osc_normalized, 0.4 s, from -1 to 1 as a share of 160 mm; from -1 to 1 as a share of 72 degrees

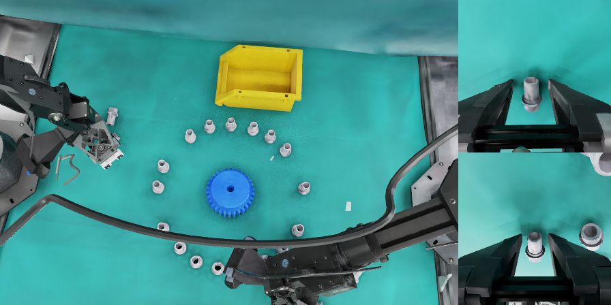R -195 -175 15, -14 -37 -92, 94 -35 0, 28. L 76 262 14, 7 -8 -99, 70 71 0, 38. Camera -214 -18 801, 36 2 -93, 10 -100 1

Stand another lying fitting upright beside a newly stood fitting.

[0.001, 0.001, 0.003, 0.000, 0.000, 0.000, 0.91, 0.002, 0.002, -0.001, -0.002, 0.000, 0.001, 0.89]
